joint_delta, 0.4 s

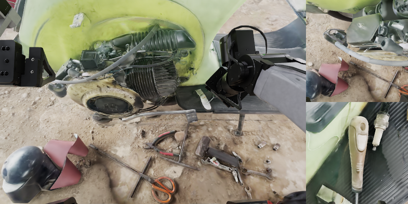R joints 4 85 62 -41 14 48, 353 -220 327, 44 -20 -88, -69 -70 -18, 44. L joints 14 76 98 -85 7 11, 268 257 506, 45 0 -89, 1 -100 0, 92. Camera 55 0 755, 52 0 -86, 0 -100 0

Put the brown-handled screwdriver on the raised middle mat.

R495492480551526509500
